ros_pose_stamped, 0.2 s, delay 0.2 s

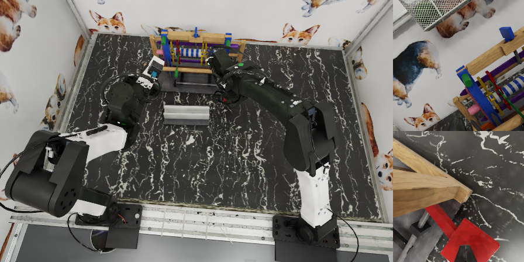R 442 -63 73, 41 -14 -90, -78 -57 -27, 0. L 432 205 232, 98 -18 5, -12 -83 -54, 0. Camera -33 35 801, 40 3 -92, 8 -100 1
right_pose: {position: {x: 0.4423, y: -0.0633, z: 0.0731}, orientation: {x: -0.859, y: 0.462, z: -0.219, w: 0.039}}
right_gripper: {position: 0.0000}
left_pose: {position: {x: 0.4319, y: 0.2053, z: 0.2322}, orientation: {x: -0.641, y: 0.253, z: -0.712, w: 0.140}}
left_gripper: {position: 0.0000}

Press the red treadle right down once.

right_pose: {position: {x: 0.4411, y: -0.0596, z: 0.1103}, orientation: {x: -0.859, y: 0.460, z: -0.219, w: 0.052}}
left_pose: {position: {x: 0.4319, y: 0.2053, z: 0.2322}, orientation: {x: -0.641, y: 0.253, z: -0.711, w: 0.141}}
